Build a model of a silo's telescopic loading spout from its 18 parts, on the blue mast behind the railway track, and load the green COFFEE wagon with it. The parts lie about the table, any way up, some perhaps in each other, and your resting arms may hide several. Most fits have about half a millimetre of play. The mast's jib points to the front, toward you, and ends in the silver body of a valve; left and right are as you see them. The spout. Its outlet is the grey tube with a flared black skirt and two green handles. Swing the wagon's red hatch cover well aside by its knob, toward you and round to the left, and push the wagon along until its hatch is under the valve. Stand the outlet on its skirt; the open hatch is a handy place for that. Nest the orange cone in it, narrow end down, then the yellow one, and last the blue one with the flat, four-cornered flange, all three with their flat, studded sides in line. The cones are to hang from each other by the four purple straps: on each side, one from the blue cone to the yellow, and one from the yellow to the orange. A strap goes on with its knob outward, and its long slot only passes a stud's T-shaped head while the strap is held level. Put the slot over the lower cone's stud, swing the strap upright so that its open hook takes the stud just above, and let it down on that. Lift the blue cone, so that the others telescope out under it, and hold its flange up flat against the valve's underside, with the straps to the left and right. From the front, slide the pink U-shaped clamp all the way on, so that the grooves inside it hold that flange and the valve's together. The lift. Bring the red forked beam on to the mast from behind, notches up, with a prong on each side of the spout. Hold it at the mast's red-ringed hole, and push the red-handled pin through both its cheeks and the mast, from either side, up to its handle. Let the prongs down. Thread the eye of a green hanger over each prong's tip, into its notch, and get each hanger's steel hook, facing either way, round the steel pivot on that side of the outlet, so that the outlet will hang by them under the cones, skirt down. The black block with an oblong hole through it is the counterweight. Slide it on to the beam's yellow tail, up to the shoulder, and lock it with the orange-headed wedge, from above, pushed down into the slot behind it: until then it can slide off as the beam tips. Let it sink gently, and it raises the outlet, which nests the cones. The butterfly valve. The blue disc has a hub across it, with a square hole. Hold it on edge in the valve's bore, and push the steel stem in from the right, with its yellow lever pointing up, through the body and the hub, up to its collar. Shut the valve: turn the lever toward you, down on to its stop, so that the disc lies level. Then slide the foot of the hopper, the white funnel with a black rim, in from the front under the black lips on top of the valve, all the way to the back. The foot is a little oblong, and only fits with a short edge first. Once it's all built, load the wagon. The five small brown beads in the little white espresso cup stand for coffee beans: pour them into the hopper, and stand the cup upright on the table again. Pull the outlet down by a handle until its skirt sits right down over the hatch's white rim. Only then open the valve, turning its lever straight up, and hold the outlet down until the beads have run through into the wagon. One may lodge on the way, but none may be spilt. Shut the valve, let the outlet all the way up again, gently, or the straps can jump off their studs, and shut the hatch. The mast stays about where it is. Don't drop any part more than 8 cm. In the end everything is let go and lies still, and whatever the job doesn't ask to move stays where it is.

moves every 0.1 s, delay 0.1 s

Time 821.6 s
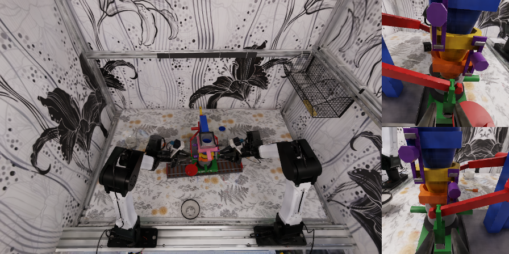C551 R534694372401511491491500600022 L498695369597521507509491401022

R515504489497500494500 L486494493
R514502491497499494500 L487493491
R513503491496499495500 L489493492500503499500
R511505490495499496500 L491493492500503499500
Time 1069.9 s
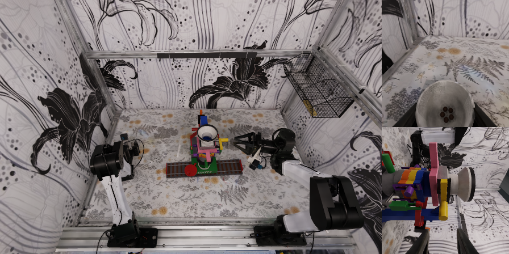C551 R545656367402501520499400500036 L410713407484529594599500516059

L500458500503500501490
L500469500504500501490
L501487498
L501495497
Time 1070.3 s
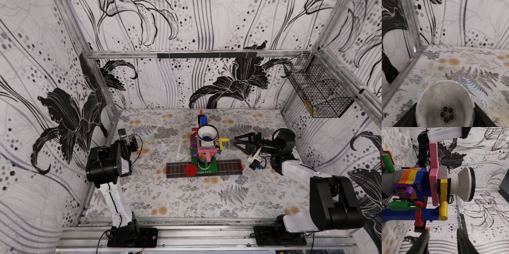C551 R545656367402501520499400500036 L410704407484528595599500517059

L501493498
L501491499
L501491499
L501490499
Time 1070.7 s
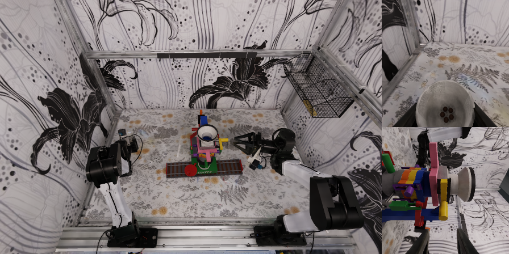C551 R545656367402501520499400500036 L410705407484529594599500517059

L500490500
L500490501
L500493502
L500496501
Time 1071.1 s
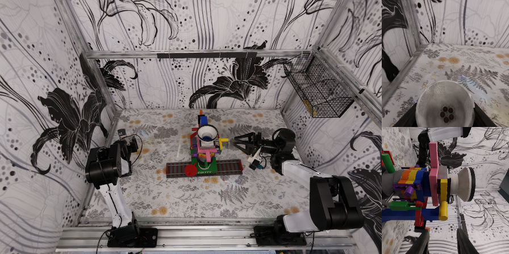C551 R545656367402501520499400500036 L410703406484528595599500517058

L500498501
L500498501
hold
hold
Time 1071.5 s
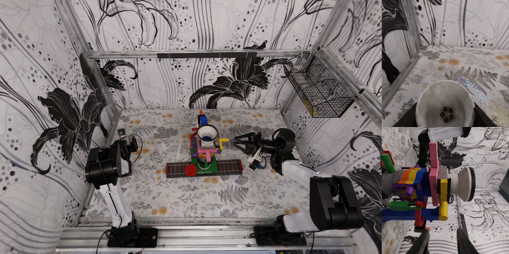C551 R545656367402501520499400500036 L410703407484527595599500517058

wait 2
R510501499494502501500 L507487503498502501490
R520503497488504501500 L514474506498505502490
R525504496485504502500 L517468508497506503490
R523501496483505503500 L523468511496508506490
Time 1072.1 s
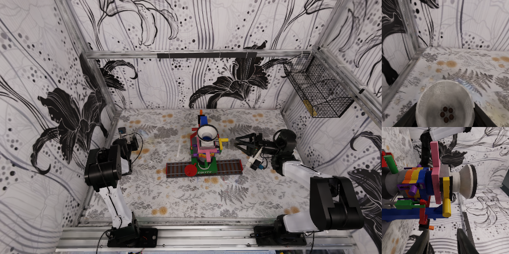C551 R548658367403502523499400506036 L412697407486526595599501515058

R516501495481504503500 L527477512493510507490
R512502496482504503500 L528488509490510507490
R511502497481505503500 L532491507489511508490
R510504498480506504500 L535491505489512509490
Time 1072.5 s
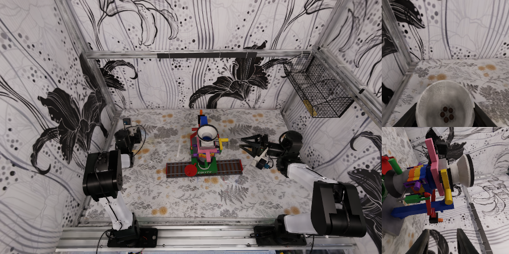C551 R553659366404504527502402522036 L421686411492526596600508506058

R509504498481506504500 L534490505490512509490
R509504499480507504500 L536488503491513509490
R509504501480508504500 L536487501492513509490
R509503501481508504500 L534489499492513509490
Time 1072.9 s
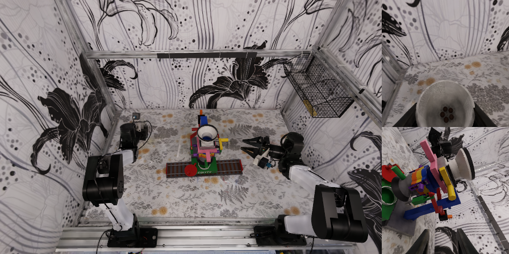C551 R554661365405506530507408539036 L432681413501532595598516493058

R509504501480508504500 L536487497493514509490
R509505501480509504500 L537485495493514509490
R508504501481508503500 L535485493494513509490
R508505500481509503500 L536483491495513508490
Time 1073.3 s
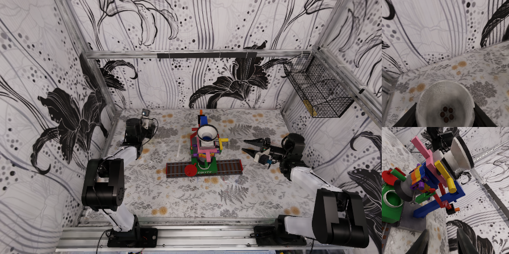C551 R556663366407508535513417555036 L444675412511536593595524480058

R508506500480509504500 L536482488495514508490
R508504501481509504500 L533484488495513507490
R509505500481509504500 L534482486496514507490
R509506500480510504500 L534481483496514506490
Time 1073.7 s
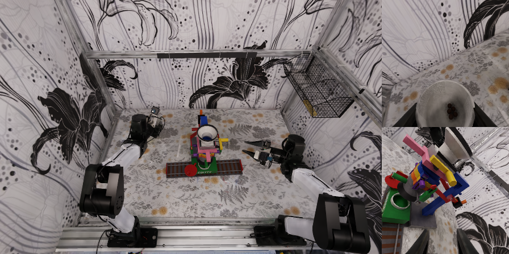C551 R557666365409512539519429568036 L455669409520539590590530467058

R509505499482509503500 L532482483496513505490
R509506498481509503500 L532480481496514505490
R510506498480510503500 L533478479497514504490
R509505498482510503500 L530480479497514504490
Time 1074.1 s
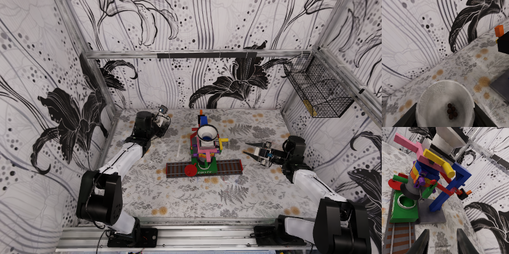C551 R559668365411517543527443578036 L465663405529541586583534456058

R509504498482510503500 L531480477497514503490
R510504498482510504500 L531479476497515502490
R510504498483510504500 L529480477497514501490
R511504496483511503500 L529478474498515500490
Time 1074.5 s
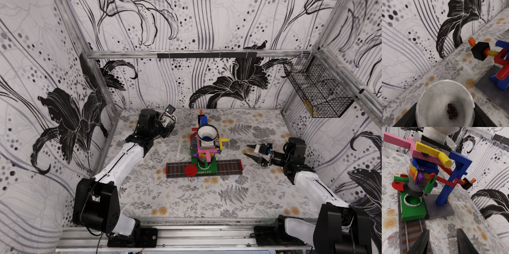C551 R560671364415523547535459584036 L475656398539542582575536445058

R512504495482511503500 L529477473498516500490
R512504495483510503500 L528478473498515500490
R512505494482511503500 L529477472498516499490
R512504493483511502500 L528478471498516498490
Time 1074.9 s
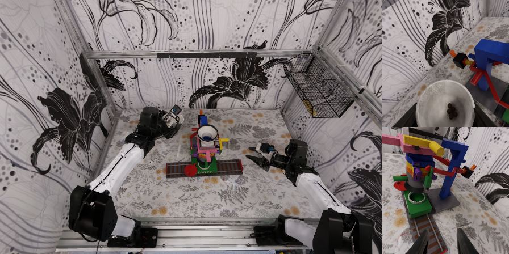C551 R563674362418529550544475586036 L484649392550542576567536436058

R511502493485510502500 L526479472497515498490
R509499496490508501500 L519485479497512499490
R508499496491507501500 L516487482497510499490
R508497497493506500500 L513489483497509499490
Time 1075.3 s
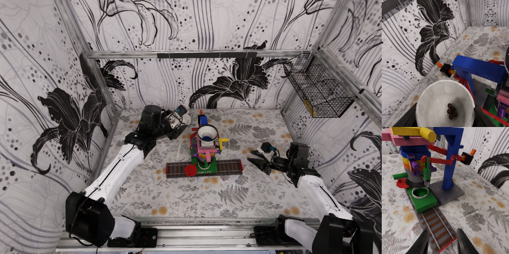C551 R565677359422536551551489585036 L491643385560540569560535428058

R508496497494506500500 L513489483497509499490
R508494498495505500500 L512488484498509499490
R507493499497504500500 L510488486499508499490
R506491499498504500500 L509489487499507499490
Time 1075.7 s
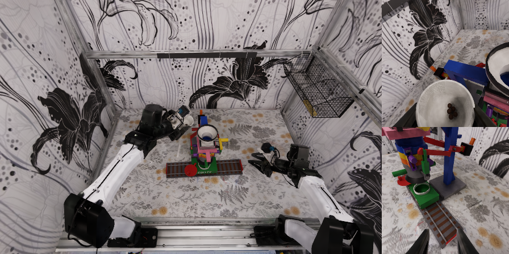C551 R566680357424540551555497584036 L494641382565541565555534424058

R506490500499504500500 L509491488499506499490
R506489500500503500500 L508490488499506499490
R506490500500503500500 L508490489499506499490
R505489501 L506490490499506499490
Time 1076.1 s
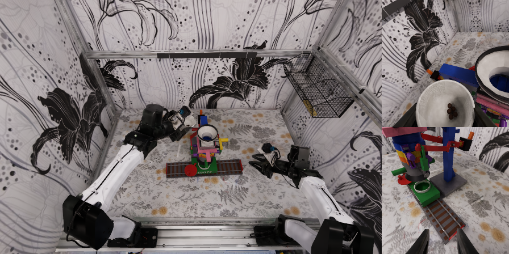C551 R567680356425542551557502582036 L496640380567540562552533422058

R504488502 L505492492499505499490
R504487503503502499500 L504493493499504499490
R504487503503502499500 L503494494498503499490
R504486503503502499500 L503495495498503500490
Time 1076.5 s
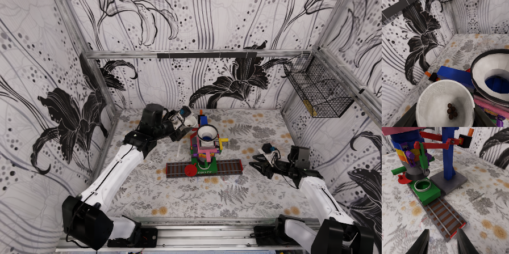C551 R567681356426543551558503582036 L497639379569539561551533421058

R503488503503501499500 L503495495499503500490
R501493502 L503495495
L502497496
L501499497
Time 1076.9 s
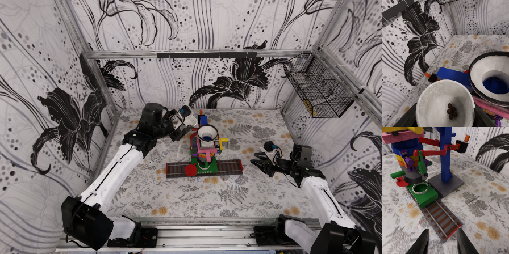C551 R568678357426542553559500581036 L497637378570539560550533420058

hold
hold
hold
hold
